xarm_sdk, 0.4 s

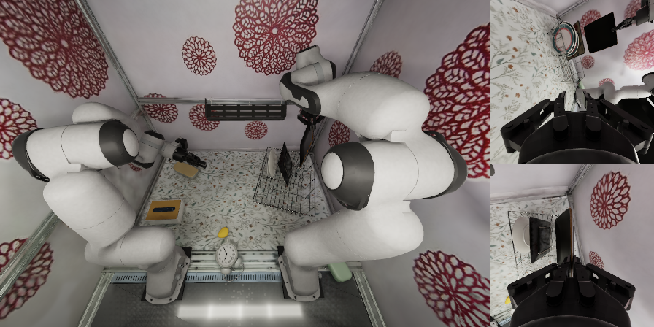R 497 -387 423, -11 -33 -94, -22 -91 35, 5. L 425 173 229, -25 -91 -33, -33 -24 91, 34. Camera -127 -51 896, 64 -1 -77, -1 -100 0
right.set_servo_cartesian([497.0, -386.9, 423.1, 159.4, 1.7, -14.2])
right.set_gripper_position(46)
left.set_servo_cartesian([425.5, 172.8, 229.4, 110.2, -13.9, -20.5])
left.set_gripper_position(345)

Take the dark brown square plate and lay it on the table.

right.set_servo_cartesian([483.1, -352.9, 432.9, 173.5, 2.7, -11.4])
right.set_gripper_position(0)
left.set_servo_cartesian([439.0, 154.9, 217.2, 102.1, -9.5, -12.0])
left.set_gripper_position(349)
